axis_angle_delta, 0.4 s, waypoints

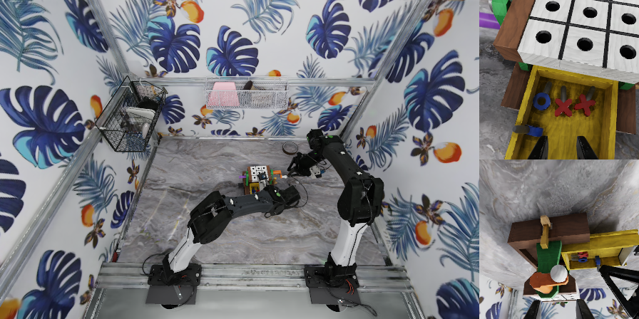R 399 -175 158, 6 53 -84, -99 11 0, 29. L 322 -46 89, 69 18 -70, 29 -96 3, 24. Camera -137 54 907, 63 0 -78, 1 -100 0

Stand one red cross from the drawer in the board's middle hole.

right position: 0.0 0.0 0.1; rotation: 0.04 0.05 1.00 0.1; gripper: 3.1
left position: 0.8 -0.2 -1.8; rotation: 0.66 0.75 -0.07 1.4; gripper: 2.4
